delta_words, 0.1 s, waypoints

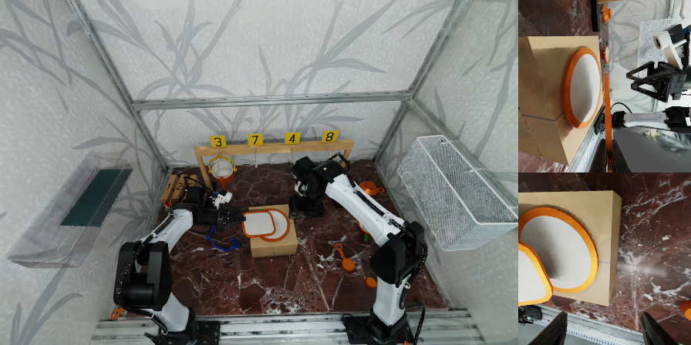R 125 688 378, -23 97 -3, 97 23 8, 63. L -86 700 377, 96 28 7, 28 -96 -1, 5. Camera 869, -2 76 65, 100 3 0

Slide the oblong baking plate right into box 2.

R left 1 tipaway 1 open 1 L left 47 up 57 near 5 tipaway 10 ccw 7 tipleft 8 close 5
